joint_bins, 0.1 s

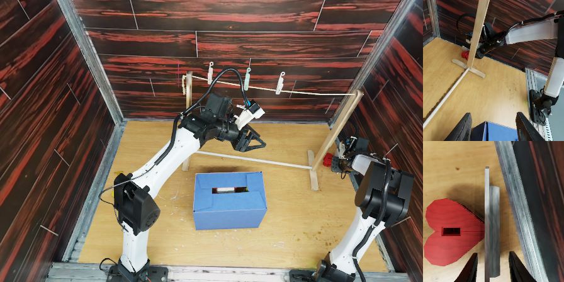R joints -22 120 79 -17 3 -12, 456 -515 28, 45 -25 -86, -26 -96 15, 38. L joints -34 112 116 -40 48 6, 351 -87 336, 3 -91 -40, -92 -18 34, 51. Camera -101 53 893, 63 2 -78, 3 -100 0

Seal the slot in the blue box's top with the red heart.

128 128 128 128 128 128 108 128 128 128 128 128 128 147
